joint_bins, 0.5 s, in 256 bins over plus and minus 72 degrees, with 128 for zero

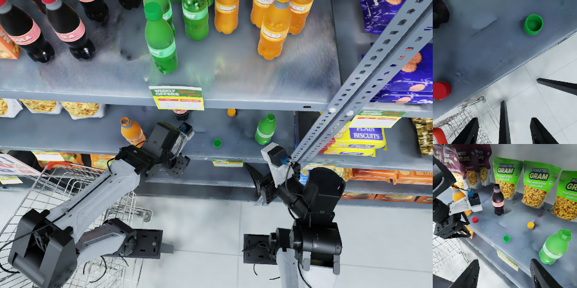R joints -4 25 40 -43 -39 -18, 193 -136 257, 73 58 -37, 62 -78 -2, 55. L joints -29 73 43 -36 3 2, 248 84 85, 35 -24 -91, -54 -84 2, 55. Camera -29 -44 910, 37 2 -93, 4 -100 0

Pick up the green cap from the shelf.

145 124 118 141 127 131 145 119 166 151 143 128 131 145
